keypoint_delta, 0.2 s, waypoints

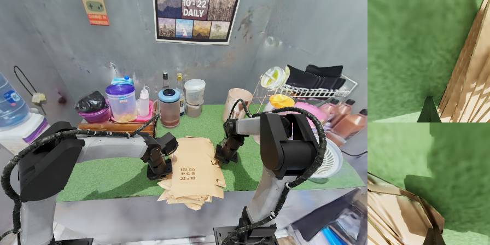R 195 623 390, -22 97 -7, 94 19 -29, 0. L -59 623 316, 20 98 1, 97 -20 13, 0. Camera 637, 3 67 74, 100 -4 0

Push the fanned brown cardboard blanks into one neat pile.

R513486498501500500501500500 L483486503506499501497501500
